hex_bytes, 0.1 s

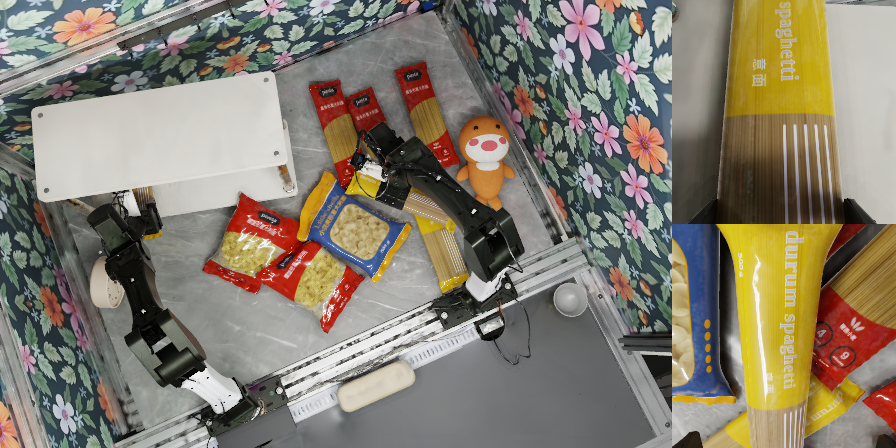R 143 1403 363, 2 100 4, 38 -4 92, 86. L -475 1428 318, -11 71 70, 98 -2 17, 65. Camera 1524, 0 98 19, 100 0 0

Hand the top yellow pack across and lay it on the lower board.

7FE7FE80B8047EF7F41998008008007F97E67F884F
